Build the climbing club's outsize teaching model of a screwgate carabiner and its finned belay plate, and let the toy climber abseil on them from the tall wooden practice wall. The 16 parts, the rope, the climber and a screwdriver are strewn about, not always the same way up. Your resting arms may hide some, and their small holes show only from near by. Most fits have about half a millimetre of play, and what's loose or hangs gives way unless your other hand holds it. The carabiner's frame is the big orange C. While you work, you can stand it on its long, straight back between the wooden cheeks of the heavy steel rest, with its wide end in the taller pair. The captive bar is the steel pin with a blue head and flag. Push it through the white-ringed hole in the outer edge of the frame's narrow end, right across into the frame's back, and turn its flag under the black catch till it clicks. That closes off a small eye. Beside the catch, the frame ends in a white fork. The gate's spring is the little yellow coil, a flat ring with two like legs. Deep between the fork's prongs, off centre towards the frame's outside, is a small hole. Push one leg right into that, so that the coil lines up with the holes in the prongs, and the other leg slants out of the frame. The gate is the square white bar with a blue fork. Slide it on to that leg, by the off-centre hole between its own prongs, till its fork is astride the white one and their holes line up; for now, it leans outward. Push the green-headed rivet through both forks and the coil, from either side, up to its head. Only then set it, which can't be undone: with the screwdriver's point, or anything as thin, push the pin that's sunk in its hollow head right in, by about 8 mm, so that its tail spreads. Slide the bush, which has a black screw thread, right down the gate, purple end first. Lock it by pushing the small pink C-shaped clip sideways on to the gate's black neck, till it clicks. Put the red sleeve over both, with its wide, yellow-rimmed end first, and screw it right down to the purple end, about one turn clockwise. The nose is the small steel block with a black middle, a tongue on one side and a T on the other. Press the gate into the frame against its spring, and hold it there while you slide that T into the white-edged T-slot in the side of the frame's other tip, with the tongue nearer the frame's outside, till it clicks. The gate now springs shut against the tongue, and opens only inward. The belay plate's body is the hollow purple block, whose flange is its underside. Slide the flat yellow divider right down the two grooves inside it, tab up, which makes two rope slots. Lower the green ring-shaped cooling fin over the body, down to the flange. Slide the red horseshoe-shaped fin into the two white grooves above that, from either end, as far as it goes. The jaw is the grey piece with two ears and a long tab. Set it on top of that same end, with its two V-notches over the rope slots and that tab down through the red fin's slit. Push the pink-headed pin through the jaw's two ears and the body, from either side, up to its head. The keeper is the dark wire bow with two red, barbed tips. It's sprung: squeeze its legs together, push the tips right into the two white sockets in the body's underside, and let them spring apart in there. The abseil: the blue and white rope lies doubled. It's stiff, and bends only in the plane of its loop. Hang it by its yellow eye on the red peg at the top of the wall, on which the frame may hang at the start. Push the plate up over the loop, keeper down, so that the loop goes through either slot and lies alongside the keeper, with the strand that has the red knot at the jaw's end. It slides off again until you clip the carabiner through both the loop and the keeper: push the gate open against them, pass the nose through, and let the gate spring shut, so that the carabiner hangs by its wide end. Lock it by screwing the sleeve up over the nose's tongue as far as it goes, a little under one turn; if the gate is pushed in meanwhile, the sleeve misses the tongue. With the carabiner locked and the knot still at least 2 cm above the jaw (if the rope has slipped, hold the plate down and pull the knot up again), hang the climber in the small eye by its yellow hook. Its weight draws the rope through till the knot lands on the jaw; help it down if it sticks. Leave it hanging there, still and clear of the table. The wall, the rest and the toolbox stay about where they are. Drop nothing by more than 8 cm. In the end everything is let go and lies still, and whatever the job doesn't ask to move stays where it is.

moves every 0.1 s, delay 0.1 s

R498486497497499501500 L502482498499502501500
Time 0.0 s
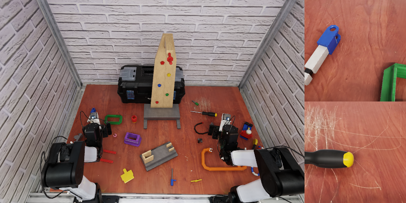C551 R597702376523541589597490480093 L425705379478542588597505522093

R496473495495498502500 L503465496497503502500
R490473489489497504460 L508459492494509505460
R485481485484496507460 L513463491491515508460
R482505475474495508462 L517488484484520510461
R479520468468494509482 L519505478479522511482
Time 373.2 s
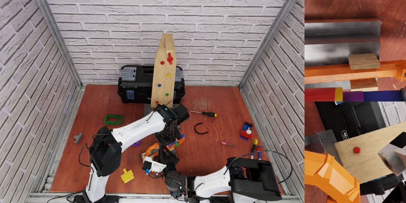C551 R511684335473508596535408518023 L521692343512599506588487545000

R503504497
R503503497
R503503497
R503503497
R502502498
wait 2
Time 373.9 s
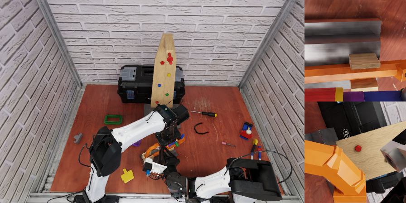C551 R512685334473509596534408518023 L521692343512599506588487545000

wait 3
R499501499
R498502499
R498502499
R498502500
R498502500
R498502500
R498502500
R498502501
R498502501
R498502500
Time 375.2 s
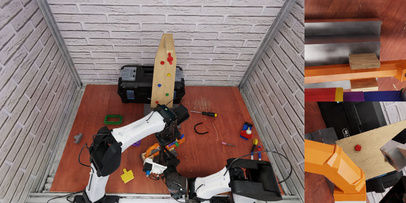C551 R512685333473508596534408518023 L521692343512599506588487545000

R498501500
hold
R499498501
R499498500
R499498500
R499499500
R499499500
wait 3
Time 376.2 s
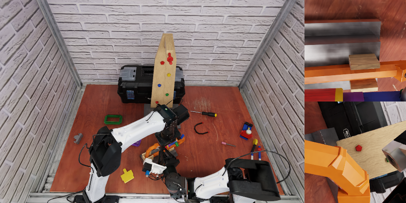C551 R511686334473508596534408518023 L521692344512599506588487545000

hold
R497499500
R495498501
R495499502
R497501503
R496502504
R496502505
R495501506
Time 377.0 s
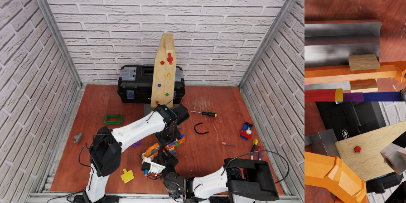C551 R510685334474508596535408517023 L521692344512599506588487545000

R494501506
R494501507
R494501508
R500500500500500500500
hold
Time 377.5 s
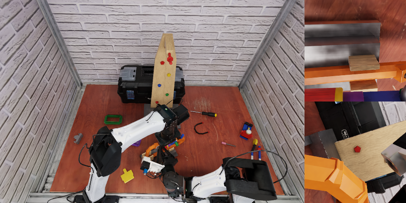C551 R510685335475508597535408517023 L521692344511599506588487545000

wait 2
R502501500
R503501499
R504501497
R505501496
R505501496
R505501496
R505501497
R505501497
R504500498
